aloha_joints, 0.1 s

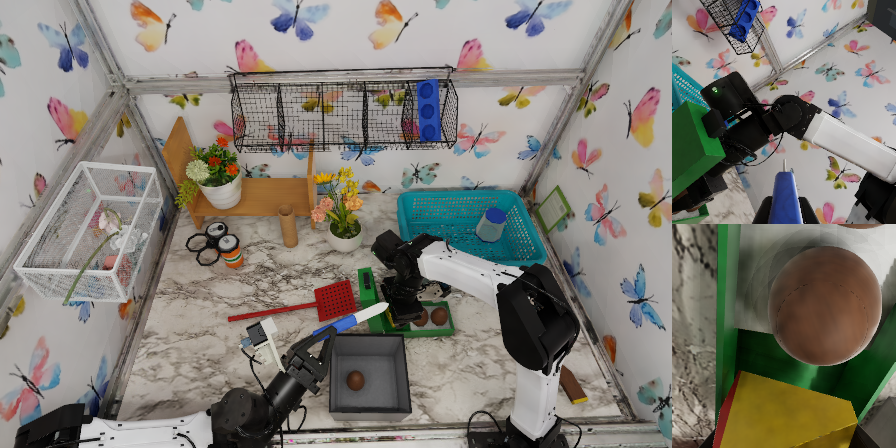R joints 38 112 83 -59 -4 113, 289 -82 53, -3 8 -100, -98 -20 1, 57. L joints -78 42 5 56 -35 -49, 152 77 255, 73 -63 26, -50 -24 83, 14. Camera -132 63 886, 65 -1 -76, -2 -100 -1
[-1.358, 0.736, 0.079, 0.986, -0.616, -0.858, 0.15, 0.659, 1.947, 1.440, -1.036, -0.071, 1.973, 0.62]

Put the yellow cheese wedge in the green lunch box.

[-1.358, 0.736, 0.079, 0.986, -0.617, -0.858, 0.00, 0.658, 1.947, 1.418, -1.023, -0.074, 1.957, 0.57]
